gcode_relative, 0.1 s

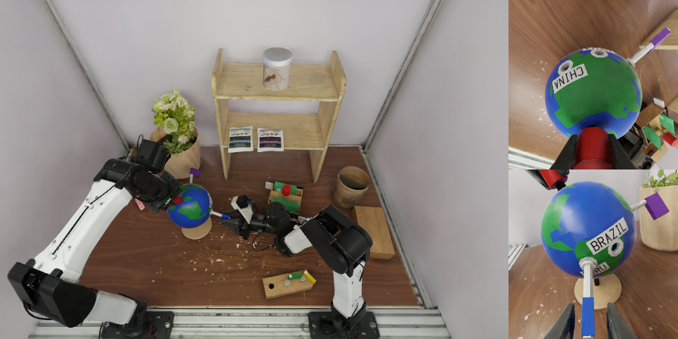R 297 55 116, 24 96 -13, 95 -26 -16, 29. L 300 198 233, 34 -18 -92, 68 -63 37, 29. Camera -125 -42 883, 64 0 -77, 0 -100 0

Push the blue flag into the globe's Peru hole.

T1 G91 G1 X-0.6 Y-3.8 Z1.0 A0.0 B-0.2 C0.3 S29.8
T2 G91 G1 X0.0 Y0.0 Z0.0 A0.0 B0.0 C0.0 S13.5
